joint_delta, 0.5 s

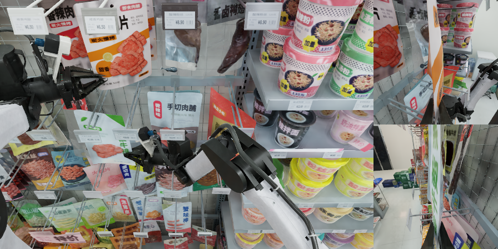R joints 39 154 91 57 -42 -3, 415 205 1288, 17 98 -7, 99 -17 -2, 5. L joints 17 89 64 23 85 0, 388 211 1596, 38 -92 0, -92 -38 2, 4. Camera -104 13 1908, 73 0 -68, 0 -100 0

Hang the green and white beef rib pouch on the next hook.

R520444405538492493495 L507474468492516510496
